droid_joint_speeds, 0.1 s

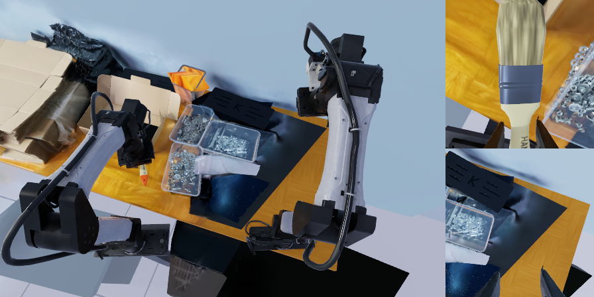R joints -13 78 99 -84 -5 -13, 278 -278 301, 48 -2 -88, 1 -100 3, 36. L joints -8 77 58 -68 -3 -23, 222 206 102, 6 5 -100, 26 -96 -3, 28. Camera -132 -41 827, 49 -2 -87, -3 -100 0

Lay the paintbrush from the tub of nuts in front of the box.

[0.00, 0.00, 0.00, 0.00, 0.00, 0.00, 0.61, 0.65, 0.02, -0.12, 0.23, 0.01, 0.16, 0.99]
